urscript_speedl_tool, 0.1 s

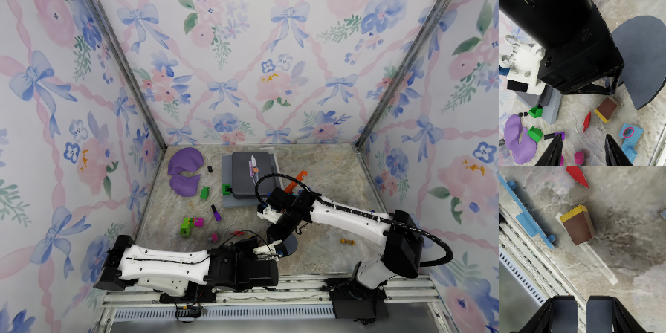R 91 775 274, -32 94 -13, 64 32 69, 55. L 23 701 225, 31 67 68, 32 60 -74, 40. Camera 900, 0 78 62, 100 0 0

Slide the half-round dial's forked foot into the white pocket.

speedl(in_tool([0.055, -0.009, -0.037, -0.36, -0.25, 1.25]), a=5) # right
rq_move(137) # right
speedl(in_tool([0.085, 0.018, -0.005, 0.07, 0.11, 0.71]), a=5) # left
rq_move(141) # left
